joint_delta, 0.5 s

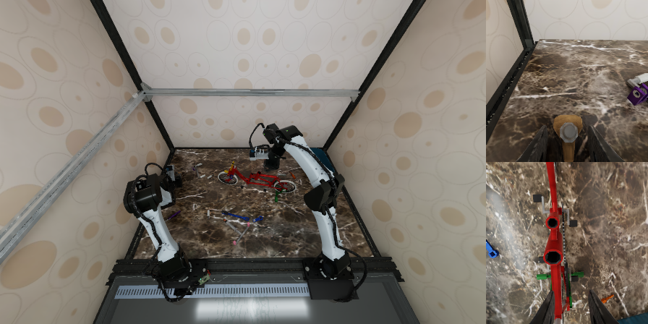R joints 27 134 145 -91 -7 -52, 413 -70 196, 10 20 -98, 98 -19 6, 35. L joints 25 130 51 58 21 8, 489 466 24, 94 5 -33, 5 -100 -1, 40. Camera -55 63 793, 65 -1 -76, -1 -100 1

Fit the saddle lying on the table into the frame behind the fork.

R500500500500500500501 L500466495473500496460
